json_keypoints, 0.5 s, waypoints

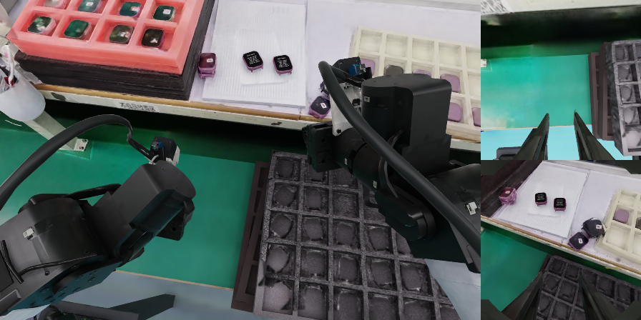R 412 -126 315, 69 25 -68, 35 -94 0, 49. L 275 119 237, 50 -2 -86, -5 -100 0, 33. Camera 170 -23 699, 40 6 -92, 14 -99 0
{"right": {"points": [330.1, -156.3, 396.3, 400.4, -93.3, 314.4, 424.6, -158.4, 314.6]}, "left": {"points": [215.3, 121.9, 340.6, 274.2, 92.5, 236.8, 276.8, 145.4, 236.9]}}

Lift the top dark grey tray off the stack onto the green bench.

{"right": {"points": [246.9, -314.7, 358.2, 302.7, -255.8, 263.1, 327.4, -321.2, 262.8]}, "left": {"points": [215.2, -71.7, 276.8, 283.2, -97.3, 177.8, 283.4, -44.9, 178.2]}}
